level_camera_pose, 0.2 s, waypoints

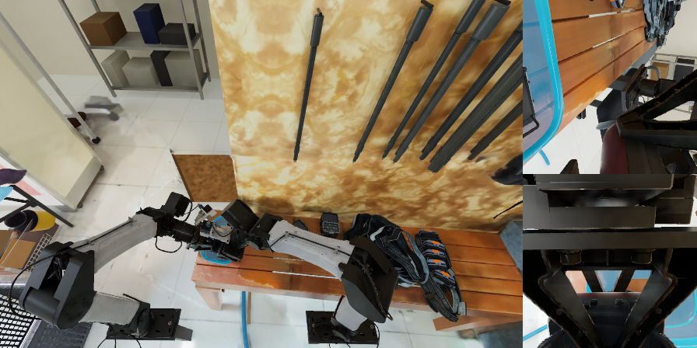R -127 707 283, -59 80 10, 18 1 98, 61. L -146 713 288, 86 48 -17, 47 -88 -9, 48. Camera 846, 0 77 64, 100 0 0
R468677321441580510518501598061 L464678322586548483547412491048

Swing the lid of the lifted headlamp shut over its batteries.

R468678321442581511519500598052 L456675320585548478547412492062
